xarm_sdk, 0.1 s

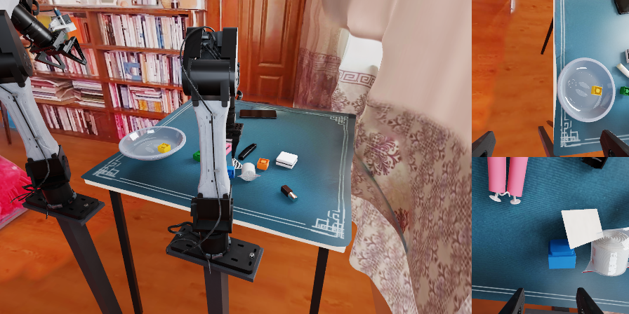R 271 -148 81, -12 -2 -99, 18 -98 0, 48. L 272 359 303, 55 -18 -82, 0 -98 21, 95. Camera -377 -416 515, 79 29 -54, 34 -94 0
right.set_servo_cartesian([270.8, -147.6, 81.1, 179.8, 7.1, 10.2])
right.set_gripper_position(435)
left.set_servo_cartesian([271.5, 359.2, 303.0, 165.5, -32.2, 8.1])
left.set_gripper_position(850)

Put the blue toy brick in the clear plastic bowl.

right.set_servo_cartesian([271.7, -154.7, 82.3, 179.4, 5.0, 12.3])
right.set_gripper_position(441)
left.set_servo_cartesian([271.5, 359.2, 302.9, 165.5, -32.2, 8.1])
